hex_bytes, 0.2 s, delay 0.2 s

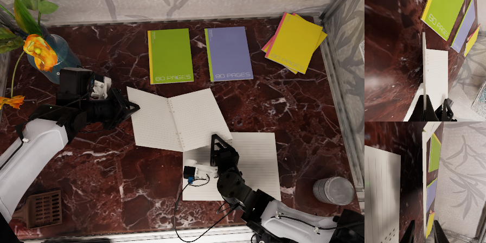R 107 687 139, -25 36 90, -8 -93 35, 26. L -122 650 227, 65 69 32, 55 -72 43, 2. Camera 758, 2 96 28, 100 -2 0

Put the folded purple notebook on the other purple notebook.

7F57E17FC8057F5801FFF80C8747E37878147F2FFF
